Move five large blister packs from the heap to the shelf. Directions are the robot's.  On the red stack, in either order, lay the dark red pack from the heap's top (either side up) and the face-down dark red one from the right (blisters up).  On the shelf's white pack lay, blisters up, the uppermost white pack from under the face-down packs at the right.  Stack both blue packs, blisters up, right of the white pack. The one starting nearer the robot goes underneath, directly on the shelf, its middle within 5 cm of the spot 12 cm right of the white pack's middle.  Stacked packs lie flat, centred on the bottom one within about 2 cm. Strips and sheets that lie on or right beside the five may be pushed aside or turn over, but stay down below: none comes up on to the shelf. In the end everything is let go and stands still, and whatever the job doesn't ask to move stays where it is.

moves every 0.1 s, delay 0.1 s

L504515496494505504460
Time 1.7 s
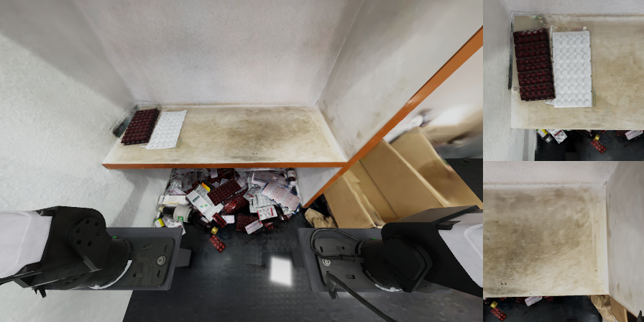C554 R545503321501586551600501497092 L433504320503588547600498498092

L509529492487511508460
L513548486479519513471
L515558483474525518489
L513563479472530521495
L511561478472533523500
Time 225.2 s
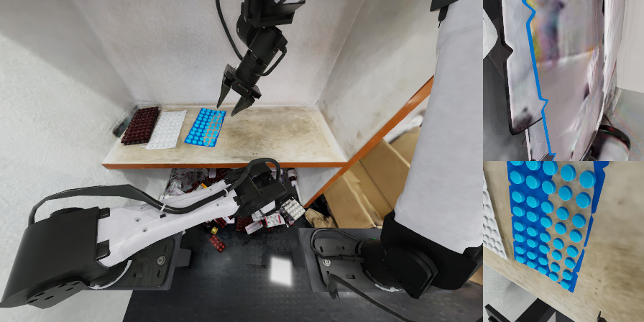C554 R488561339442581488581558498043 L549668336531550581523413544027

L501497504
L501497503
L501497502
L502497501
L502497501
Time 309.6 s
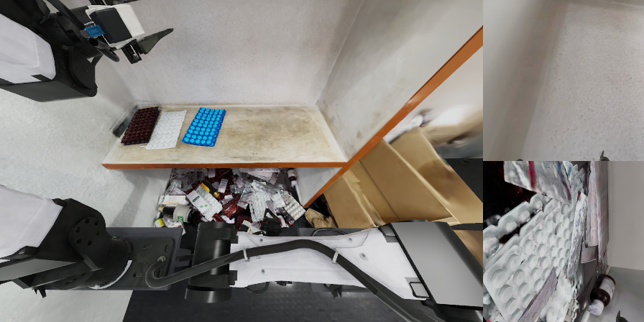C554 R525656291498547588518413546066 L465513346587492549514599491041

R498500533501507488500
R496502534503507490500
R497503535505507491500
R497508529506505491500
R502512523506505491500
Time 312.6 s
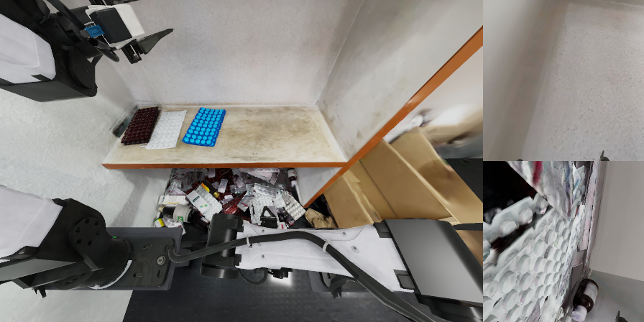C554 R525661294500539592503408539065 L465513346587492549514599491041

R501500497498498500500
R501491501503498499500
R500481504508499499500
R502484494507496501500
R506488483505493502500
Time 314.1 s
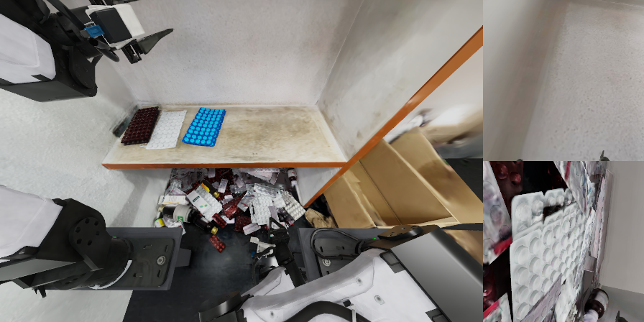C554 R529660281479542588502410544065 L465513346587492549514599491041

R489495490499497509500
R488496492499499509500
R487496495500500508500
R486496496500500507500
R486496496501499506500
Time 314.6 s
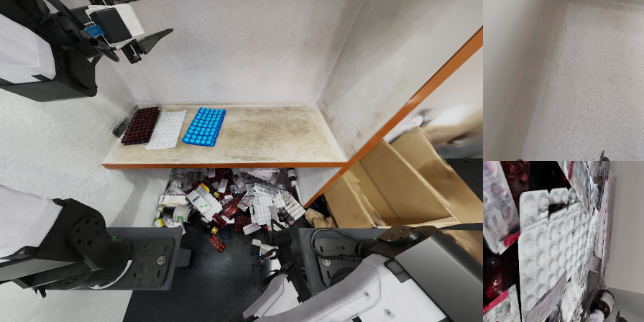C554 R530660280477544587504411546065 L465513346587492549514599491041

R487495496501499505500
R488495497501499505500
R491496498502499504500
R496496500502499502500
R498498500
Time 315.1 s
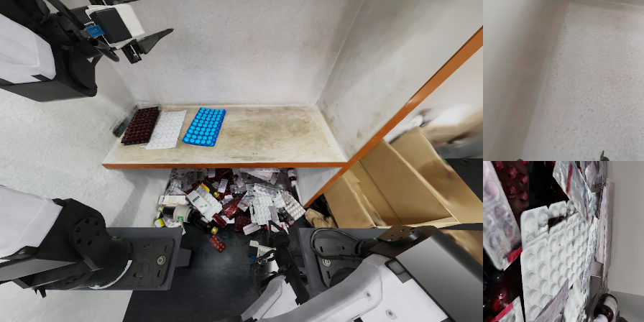C554 R527659278475543587509412546065 L465513346587492549514599491041

hold
hold
hold
hold
R498504503501503499500
R497508507503506499500
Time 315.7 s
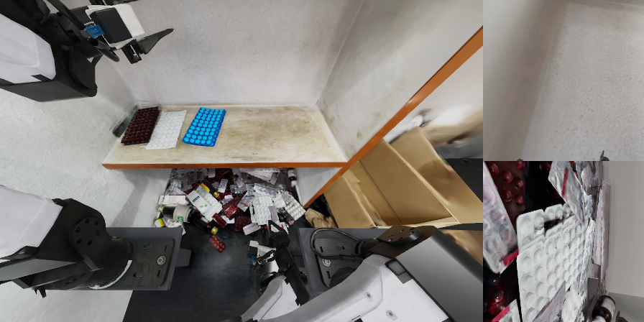C554 R527659278474542587509411545065 L465513346587492549514599491041

R498509509504507498500
R502507512504507496500
R506505512504506495500
R509505513505505494500
R509506512505505494500
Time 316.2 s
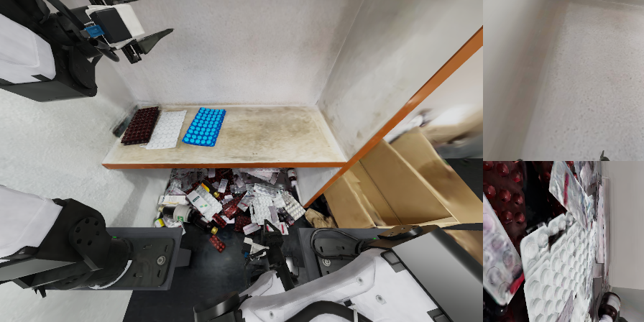C554 R522662280480539590516411542065 L465513346587492549514599491041

R513505514505505493500
R514504512504504494500
R515503510503503494500
R514503507502501494500
R514502506502501495500
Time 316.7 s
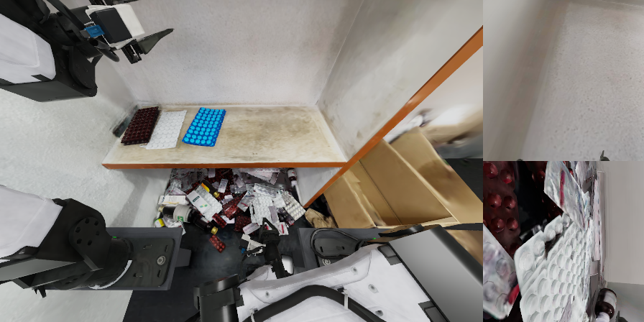C554 R522663283485536592516409538065 L465513346587492549514599491041

R514502505502501495500
R514502505501501495500
R514503505501502496500
R513502504501501496500
R507501502
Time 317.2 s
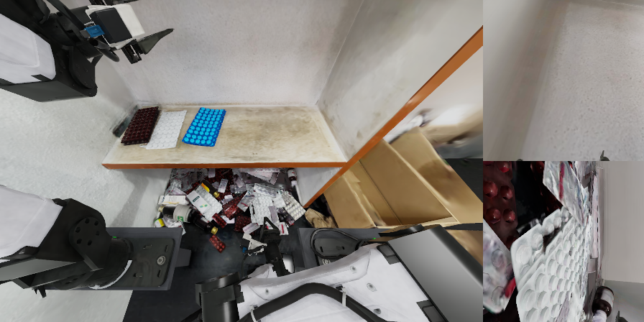C554 R524663284486535593514408537065 L465513346587492549514599491041

R502500501
hold
hold
hold
hold
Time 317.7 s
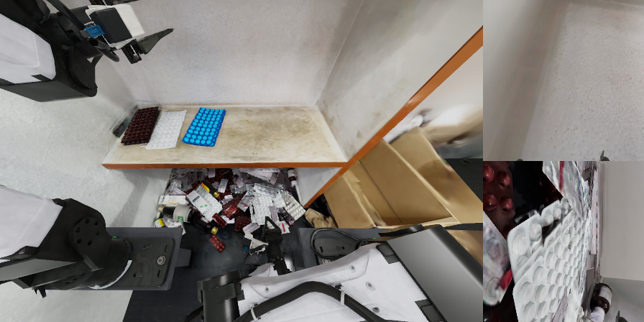C554 R525663284487535593513408536065 L465513346587492549514599491041

R500500504501503500500
R500500507502505499500
R499500509503506499500
R497500508503505499500
R497500506503503499500
R498499506503503499500
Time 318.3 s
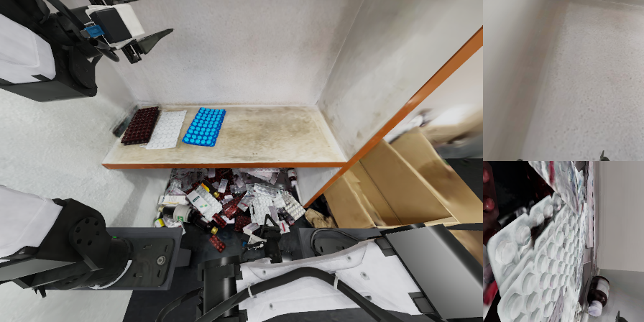C554 R525664287494533594515407533065 L465513346587492549514599491041

R499499507503504498500
R500499506502504498500
R498500504
R497500501
R497500500
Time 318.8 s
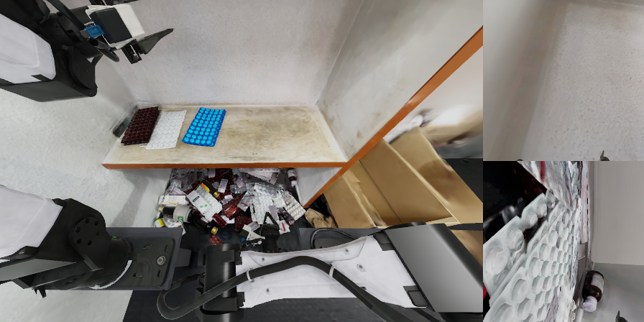C554 R526663289500530595515406530065 L465513346587492549514599491041

R497500500
R497500500
R497500500
R498500500
R498500500
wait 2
R499500498500497501495
R500499497499495502495
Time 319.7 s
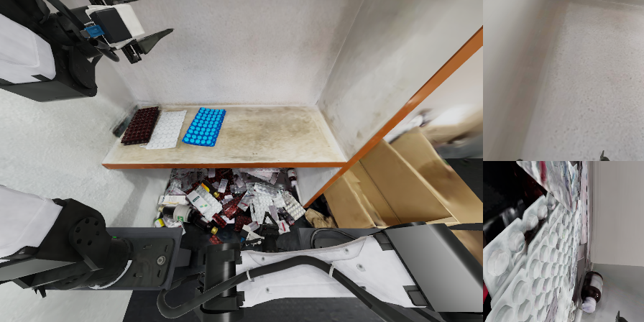C554 R525663289499530595515406530065 L465513346587492549514599491041

R503498497499495500494
R509497498500496495494
R510497498501496494494
R509496499502496496494
R509494499502496497494
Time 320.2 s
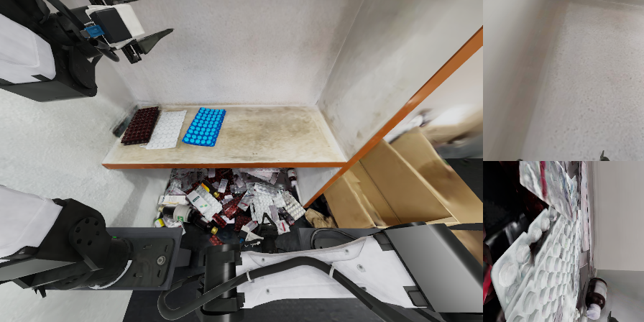C554 R523663289495530595518406530054 L465513346587492549514599491041

R509493499502497496494
R509493499502497496494
R507494499503497497494
R506494499502497497494
R506495499502497497494
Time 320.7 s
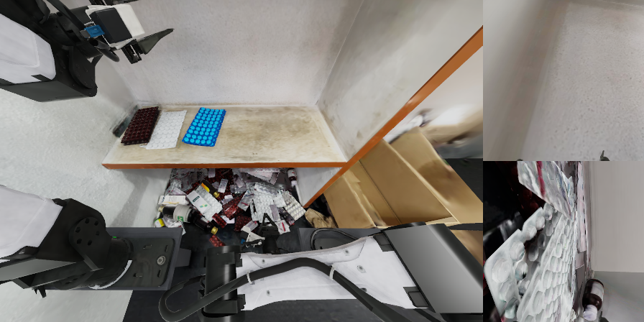C554 R524662289494529596517406529043 L465513346587492549514599491041

R507496499501498497494
R507496499501498497494
R506496499501498498494
R505497499501498498494
R504498499501499499494
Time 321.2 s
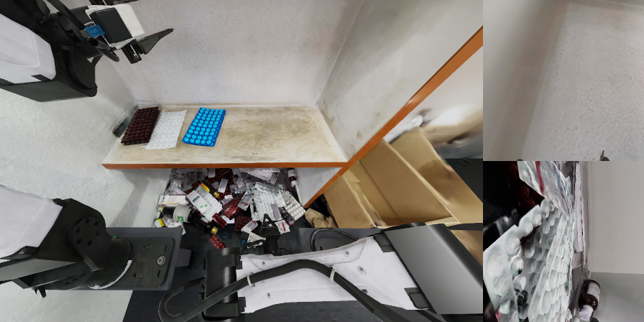C554 R525661289493528596515405529033 L465513346587492549514599491041

R503499500501500499494
R501500500500500501494
R500500500500500501494
R501500500500500500494
R501500500500500500494
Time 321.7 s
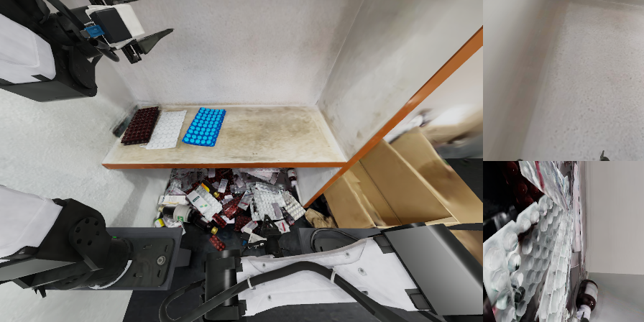C554 R525661289492527596515405528022 L465513346587492549514599491041

R500500500500500500494
R500500500500500500494
R500500500500500500494
R500500500500500500495
R500500500500500500495
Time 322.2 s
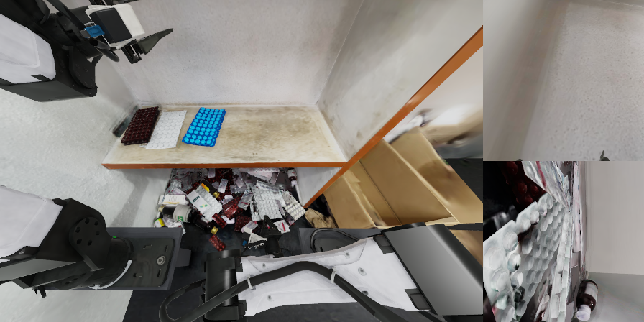C554 R525661289492527596515405528011 L465513346587492549514599491041

R500500500500500500495
R500500500500500500495
R500500500500500500495
R500500500500500500495
R498503500499501500508
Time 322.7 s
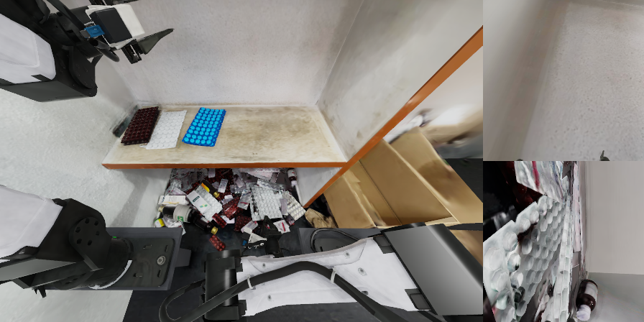C554 R525661289492527596515405528007 L465513346587492549514599491041

R496507500497502500500
R494510500495503500500
R491512500494503500500
R491512499494503501500
R490515499491504500500
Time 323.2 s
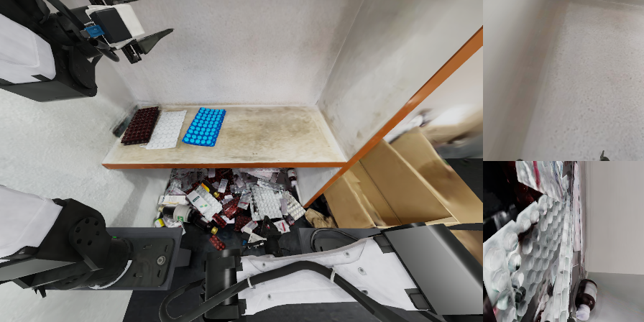C554 R525661289493527596514405528008 L465513346587492549514599491041

R488517499488504501500
R488516498488504501500
R488516497486503500500
R487516497484502500500
R486515497482502500500
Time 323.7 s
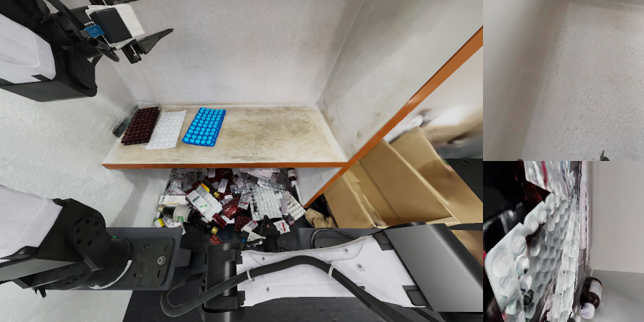C554 R525663290495531595514406531008 L465513346587492549514599491041

R486514496481501499500
R487513496481499499500
R487513495480499499500
R488513495483498498500
R486513494486498499500
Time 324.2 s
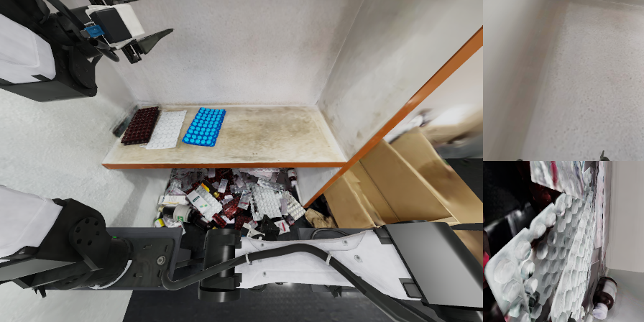C554 R525663290497542591514410542008 L465513346587492549514599491041

R485512494489499501500
R485511495490499502500
R485511495490500503500
R485510495491500503500
R486509495492500503500
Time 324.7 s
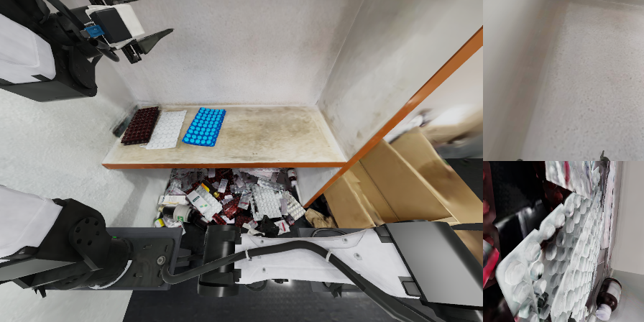C554 R525664290497546589512412546009 L465513346587492549514599491041

R489508496493499502500
R494506497495500501500
R497505498497500500500
R497503499
R498502499
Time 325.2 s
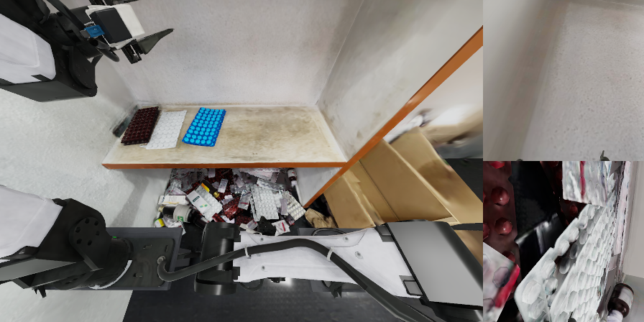C554 R522666289497551586513415551009 L465513346587492549514599491041

R498502500
R498501500
R499501500500500501508
hold
hold
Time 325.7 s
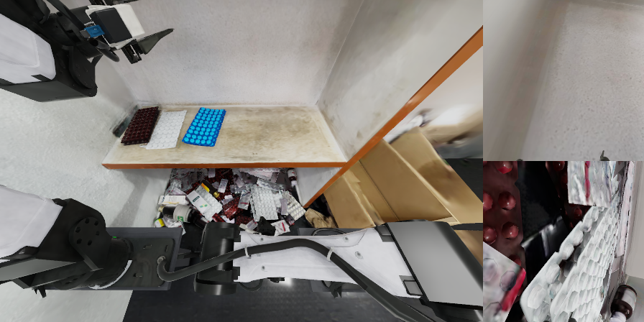C554 R522667288496552585513416552009 L465513346587492549514599491041

hold
R501498501
R501498501
R501498501
R502498501
